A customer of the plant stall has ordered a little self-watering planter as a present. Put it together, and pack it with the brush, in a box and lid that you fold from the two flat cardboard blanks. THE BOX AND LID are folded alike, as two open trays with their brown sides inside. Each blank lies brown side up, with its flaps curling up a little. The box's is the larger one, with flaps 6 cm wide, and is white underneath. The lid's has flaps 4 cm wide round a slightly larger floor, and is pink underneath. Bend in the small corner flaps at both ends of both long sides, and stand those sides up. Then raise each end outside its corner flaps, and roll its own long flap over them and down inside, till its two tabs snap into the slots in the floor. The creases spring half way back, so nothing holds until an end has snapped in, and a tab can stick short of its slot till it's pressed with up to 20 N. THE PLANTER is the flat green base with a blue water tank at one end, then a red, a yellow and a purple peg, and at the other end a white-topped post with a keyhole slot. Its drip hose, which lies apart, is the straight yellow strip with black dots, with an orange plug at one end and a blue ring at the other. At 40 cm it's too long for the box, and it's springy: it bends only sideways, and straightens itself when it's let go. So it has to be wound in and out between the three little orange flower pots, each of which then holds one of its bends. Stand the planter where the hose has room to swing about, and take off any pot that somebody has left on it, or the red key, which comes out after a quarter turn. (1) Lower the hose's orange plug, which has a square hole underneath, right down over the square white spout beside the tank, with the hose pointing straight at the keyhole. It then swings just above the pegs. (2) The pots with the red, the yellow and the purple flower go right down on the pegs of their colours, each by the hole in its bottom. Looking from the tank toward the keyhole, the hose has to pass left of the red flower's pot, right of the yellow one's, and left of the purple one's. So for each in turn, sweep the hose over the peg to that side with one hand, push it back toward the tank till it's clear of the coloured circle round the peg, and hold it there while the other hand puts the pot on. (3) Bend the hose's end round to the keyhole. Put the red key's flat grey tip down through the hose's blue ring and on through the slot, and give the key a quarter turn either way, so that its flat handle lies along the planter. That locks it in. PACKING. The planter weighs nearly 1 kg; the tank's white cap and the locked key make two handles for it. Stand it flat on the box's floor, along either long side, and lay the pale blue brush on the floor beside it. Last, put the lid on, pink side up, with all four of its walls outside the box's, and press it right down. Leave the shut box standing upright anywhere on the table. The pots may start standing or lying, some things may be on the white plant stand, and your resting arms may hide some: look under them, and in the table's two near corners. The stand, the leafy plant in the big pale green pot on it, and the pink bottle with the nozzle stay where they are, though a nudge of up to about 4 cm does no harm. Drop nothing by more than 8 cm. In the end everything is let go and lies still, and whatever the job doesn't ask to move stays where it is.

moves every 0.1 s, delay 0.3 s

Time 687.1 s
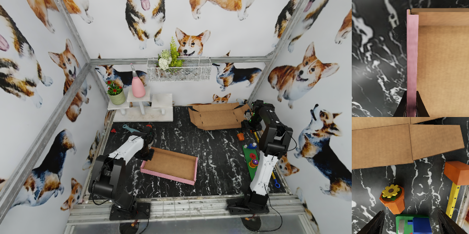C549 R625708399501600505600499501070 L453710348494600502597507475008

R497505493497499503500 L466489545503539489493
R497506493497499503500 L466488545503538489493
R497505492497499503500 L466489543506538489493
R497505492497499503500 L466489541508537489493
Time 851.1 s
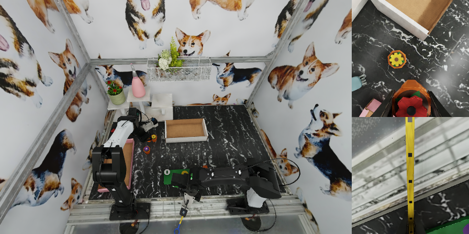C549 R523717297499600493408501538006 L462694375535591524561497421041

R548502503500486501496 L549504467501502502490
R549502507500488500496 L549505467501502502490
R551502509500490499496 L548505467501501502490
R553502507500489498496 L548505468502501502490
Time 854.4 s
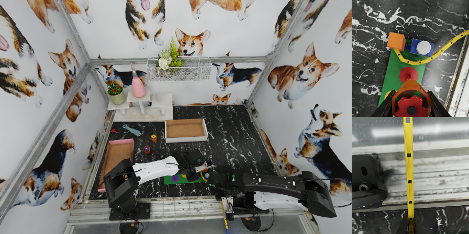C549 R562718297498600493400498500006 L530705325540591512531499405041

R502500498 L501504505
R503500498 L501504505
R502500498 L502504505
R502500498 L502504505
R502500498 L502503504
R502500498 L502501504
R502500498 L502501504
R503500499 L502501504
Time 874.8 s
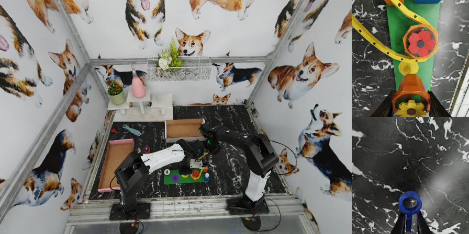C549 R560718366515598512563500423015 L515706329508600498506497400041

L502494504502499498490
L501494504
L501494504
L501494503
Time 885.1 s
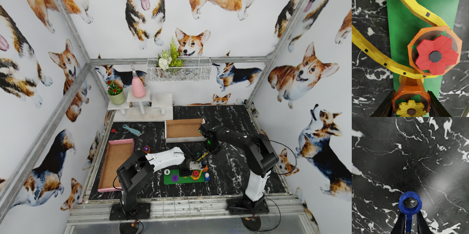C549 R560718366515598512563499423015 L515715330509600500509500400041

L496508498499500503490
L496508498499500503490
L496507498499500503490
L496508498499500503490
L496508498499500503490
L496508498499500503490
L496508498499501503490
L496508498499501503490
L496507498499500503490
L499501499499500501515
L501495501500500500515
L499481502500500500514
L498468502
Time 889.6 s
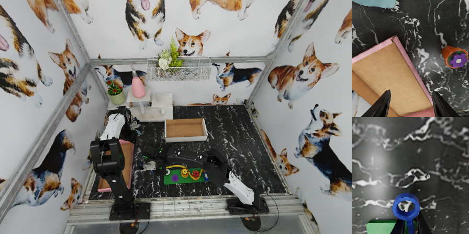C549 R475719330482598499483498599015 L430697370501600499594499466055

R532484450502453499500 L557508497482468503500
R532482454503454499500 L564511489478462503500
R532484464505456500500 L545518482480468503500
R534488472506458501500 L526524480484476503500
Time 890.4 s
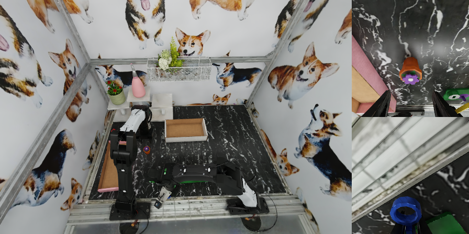C549 R497720304502600496414504551015 L453704370501597477600499499055

R521492492506472503500 L500504492496498500500
R506492494503482504500 L499504492496498500500
R495493496501491504500 L499504492496498500500
R496495495500494503500 L499504492496499500500
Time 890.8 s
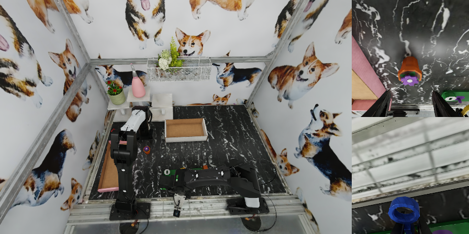C549 R512720302505600505402504519015 L454705370501597475600500505055

R498495494499496502500 L499504492496499499500
R499495494499497502500 L499504492496499499500
R499495494498497502500 L499503492496499499500
R499495494498497502500 L499504492496499500500
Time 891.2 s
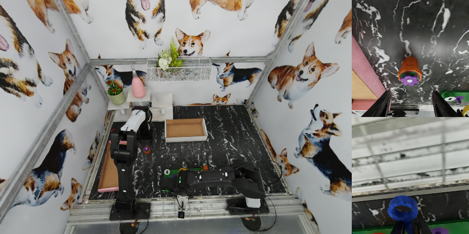C549 R512719302503600507400502510015 L454705370501597475600500506055

R499495493499497502500 L499504492496499500500
R500495494 L499504492496499500500
R500495494 L499503492496499500500
R500495493 L499503492496499500500
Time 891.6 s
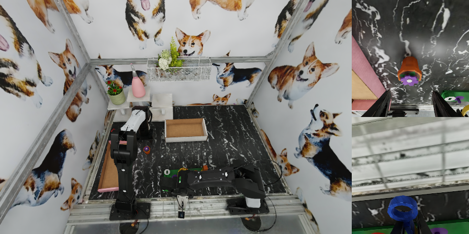C549 R512719302502600507400502509015 L454705370501597475600500506055

R500495493 L499503492497499500500
R500495493498498501500 L499503493497499499500
R500495493498498501500 L499503493497500499500
R500495493 L500502494
R500495493 L499502494
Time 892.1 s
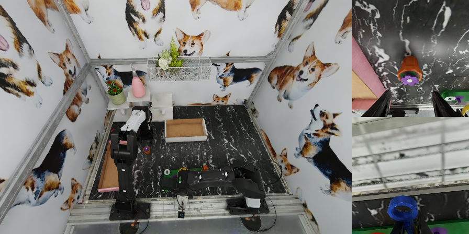C549 R512719302502600507400502509015 L454705369501597475600500506055

R500495493 L499502495
R500495494 L499502495
R500495495 L499502495
R501496496 L499502495
R501497497 L499502494
R502499497 L499502495
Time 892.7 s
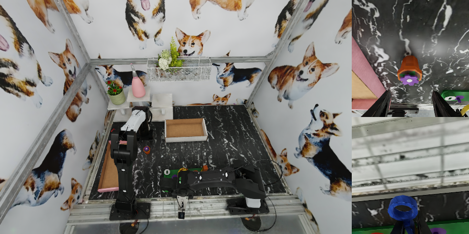C549 R511719302502600508400501508015 L454705369501597474600500506055

R502500497 L499501496
R502500497 L499500497
R502500497 L499501497
R515500501502496500500 L498509495499499500515
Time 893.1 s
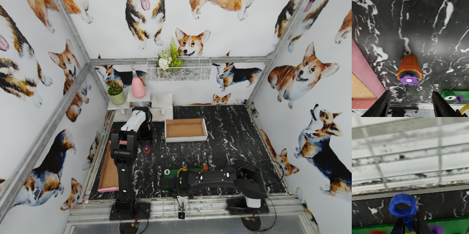C549 R511718301501600508400500507015 L454705368502596473600500506055

R527500505506493500500 L498518493499499500515
R537500510509491500500 L498522494500499500508
R534500515512491501500 L499521499
R519500514509493501500 L500520504504499500500
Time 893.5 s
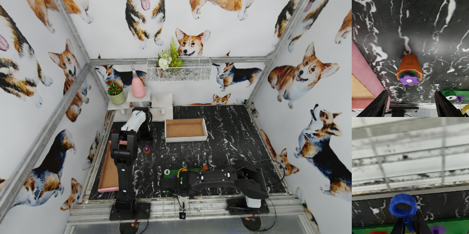C549 R514718301501600508400501506015 L454707367502596471600500506065

R506501511506496501500 L500520504505499499500
R497501508504499501500 L500513506505499499500
R498502507503500501500 L500508506504499500500
R499502506 L500501508504499500500
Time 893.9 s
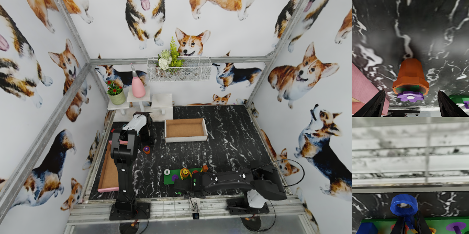C549 R525717303501599515400501497015 L453714364501595469600501506069

R499502506 L500500506503499500500
R500502506 L500500505
R500503506 L500500504
R500503506 L500500504
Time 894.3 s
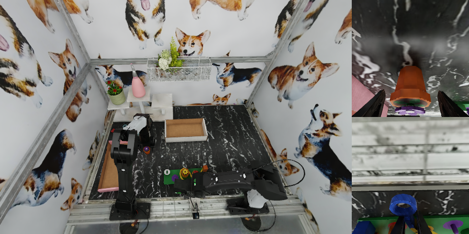C549 R524717304499599516400500496015 L453717364502595470600500506069

R500503506 L500500504
R501503505 L500500504
R501503505 L500500504
R501502505 L500499503
R501502504 L500499503
R501502504 L500499503
R501502504 L499499503
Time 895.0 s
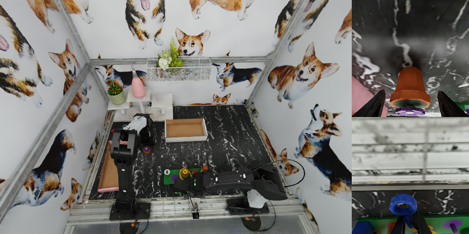C549 R524717304499599516400500495015 L453717364502596471600500507069

R501502504 L500499503
R501502504 L500499503
R501502504 L499499503
R501502503 L500499503
R501502502 L500499503
L499499503
L500499503
L500499503
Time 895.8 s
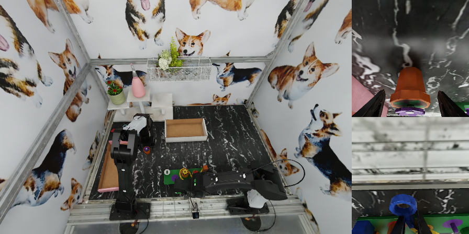C549 R524717304499598518400500495015 L454717364502596471600500507069

L500499503
L500499503
L500499503
L499499502
L499499502
hold
L499499501501500500460
L499499501501500500460
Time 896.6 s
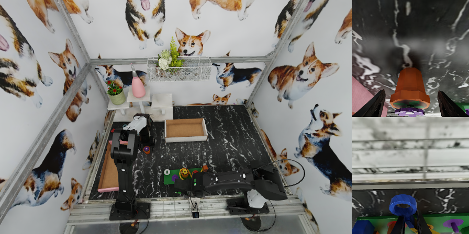C549 R524718305499598518400499496015 L454717365502596471600500507069

L499499501501500500460
L499499501501500500460
L499499501501500500460
L500499501501500500460
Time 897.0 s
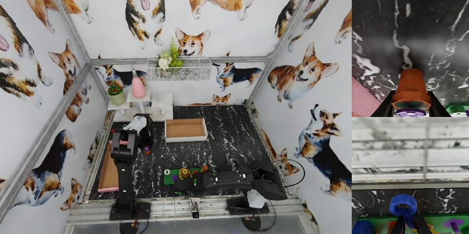C549 R524718305499598518400499496015 L454717365502596471600500507041

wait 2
L500484500
L500469500
L513462488501502500490
L526458474501504500490
L540464456500507500490
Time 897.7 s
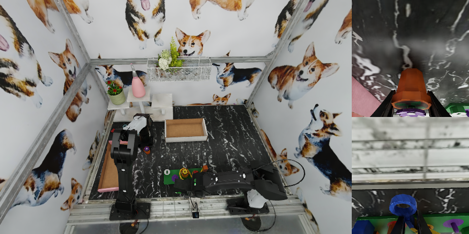C549 R524718305499598518400500496015 L454717365502596471600500507041

L550473445498509500490
L551481442496508500490
L549484444497506500490
L548485446498505500490
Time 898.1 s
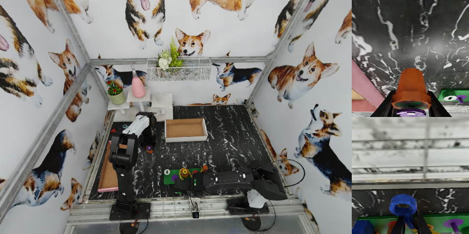C549 R524718305499598518400500496015 L462707359500597475600500501041

L547484446499504500490
L548484447499504500490
L547484446498504500490
L540493452498503500490
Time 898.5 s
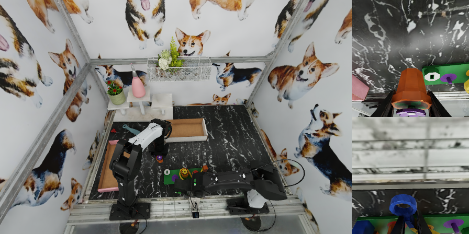C549 R524718305499598518400500496015 L479703343497596474599500489041

L532500457498502501490
L518510472
L509517487
L503513496500497500490
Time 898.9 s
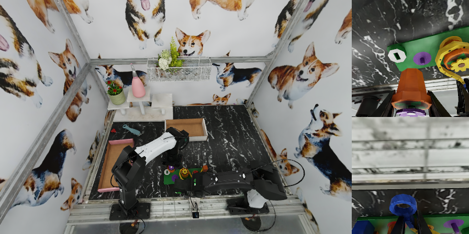C549 R524718305499598518400500496015 L496701327495596474598500479041

L502507499
L502502499
L501501498
L500501497
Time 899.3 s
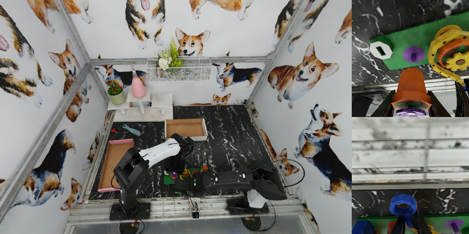C549 R524718305499598518400500496015 L499705323494596473598500480041

L499501497
L499501497
L499501496
L499501496
L499501496
L499501496
L499501496
L499500497
L499500497
L499500497
L499500498
L498500498
L498500498
L499500498
L499500497
L498500497
L498500498
L498500498
L499500498
L499500498
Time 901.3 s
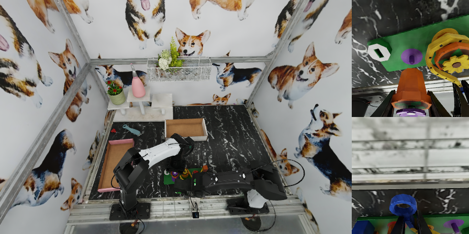C549 R524718305499598518400500496015 L500705323495596474598499481041

L499505498
L500510499
L500514499
L502516500
L502514501
L503512501
L502511501
L502511501
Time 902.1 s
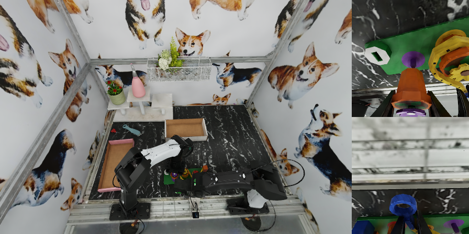C549 R524718305499598518400500496015 L499709323494596473598500481041

L501512501
L501513501
L501515501
L500516502
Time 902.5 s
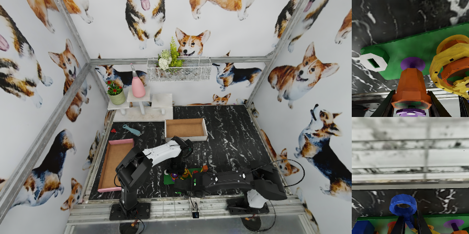C549 R524718305499598518400500496015 L500711323495596473598500481041

L500512502
L500508502
L500506502
L500506502
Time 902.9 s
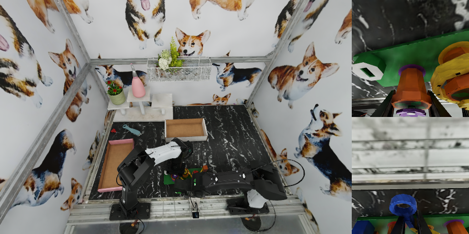C549 R524718305499598518400500496015 L500715323495596473598500481041

L500506502
L500506502
L500506501
L500506502
R488499500496501500500 L501498502500500500515
R477499499491503500500 L502489502499500500515
R466498499488504501500 L500477506500500500514
R460496498486504503500 L500465512
R461492496484504503500 L483469525505494499500
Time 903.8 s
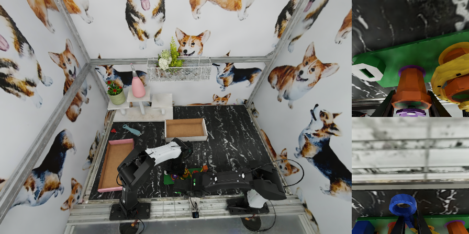C549 R524718305501599517400501497015 L500715323495596472598500481048

R464491494482503502500 L463476535510488500500
R471482493485502501500 L445484540512484502500
R477473492489501502500 L439490542514484503500
R487464490492499502500 L441495545516486504500
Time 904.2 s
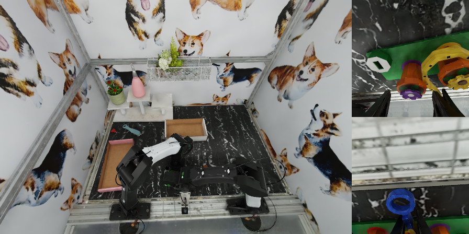C549 R512719306501600504400501502015 L498708327498596474599499487055

R494461491495499501500 L443498547517487504500
R498472492496499500500 L445498549518487504500
R499481494497499501500 L444497551519487504500
R498488494497499502500 L444496552519486506500
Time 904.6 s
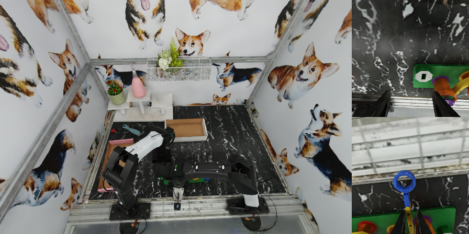C549 R506712306501600495400501505015 L479706339500599483600502509055

R496489495498499503500 L443496553519485507500
R494490495498499504500 L443495553518485509500
R493490496499499504500 L442495555518484509500
R492490496499499505500 L442496557518484510500
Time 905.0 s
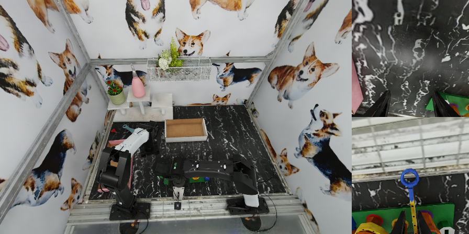C549 R507709305504600494400504505015 L461707352498600497596503529055

R492490496499499505500 L441496559518483510500
R492490497499499505500 L440495559518482511500
R492490496499499505500 L439493560518481512500
R492490496499499505500 L438492559517479513500
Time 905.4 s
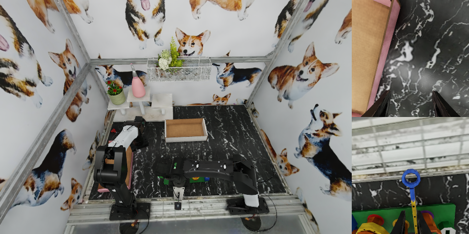C549 R507709305504600494400505505015 L443707364491599509587504548055

R492490496499499505500 L437492559516478513500
R492490496499499505500 L435492558516477514500
R492490496499499505500 L434492556516477514500
R492490497499499505500 L434494553516476515500
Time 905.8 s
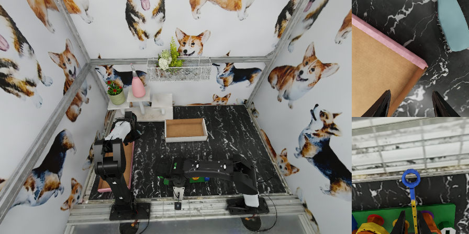C549 R507709305504600494400505505015 L425708378479596517575505565055

R493490497499499504500 L434495552515476515500
R493491498500499504500 L447504540512482512500
R495492499500499504500 L460512529508489509500
R496493499500499503500 L476508515505494507500
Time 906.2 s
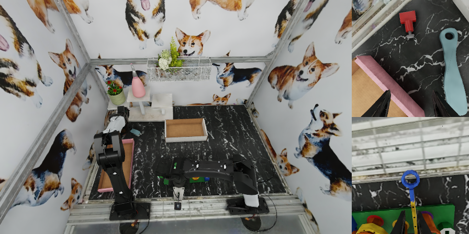C549 R507709305504600493400504505015 L406709393465591521558503581055

R496493499500499503500 L484500513505497506500
R496494499 L488491513506498506500
R496494499 L489489512506498505500
R496494499 L489490510505498505500
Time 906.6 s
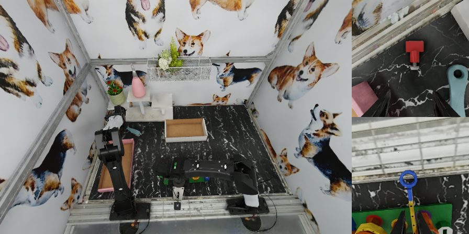C549 R506708305503600492400503505015 L397715399459589520549503587055

R496494499 L490491509504498505500
R496494499 L490491509504498505500
R496494499 L490491509504498505500
R497495499 L490491509504499505500
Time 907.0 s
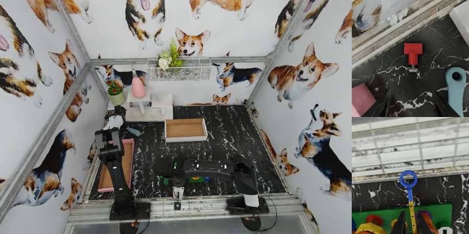C549 R506708305503600492400503505015 L397715400458588521548502587055

R498497499 L490491509504499505500
L491492509504499504500
L492492508503499504500
L492493507503499503500
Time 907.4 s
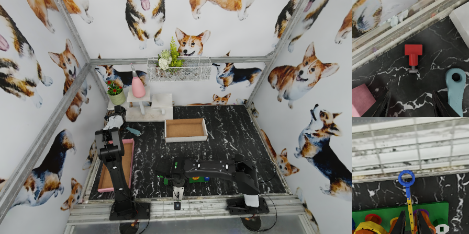C549 R506706305501600492400501505015 L396714400457588521548502588055

L493493507503499503500
L493494506502499503500
L493494506502499503500
L493495506502499503500
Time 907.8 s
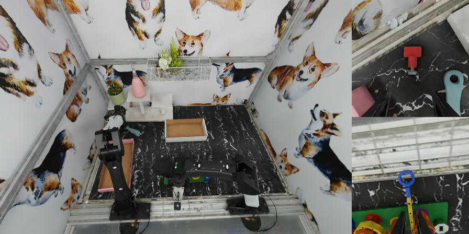C549 R506706304500600492400501505015 L396714400457587522548502588055

L493496505502499503500
L493497504502499503500
L493497504502499503500
L494497504502499503500
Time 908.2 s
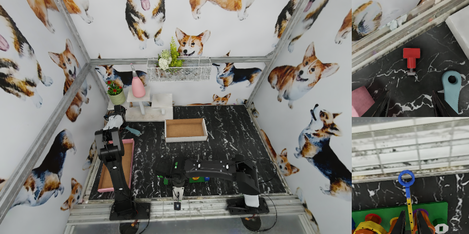C549 R505706304500600492400501504015 L396713401456587523548501588055

L494497504501499503500
L494497503501499503500
L494497503501499503500
L494497504
L489502506507499513500
L484507509513499523500
L481512510513499522500
L480500519513500518500
L478490527513500513500
L479498522508500509500
L483506513504500506500
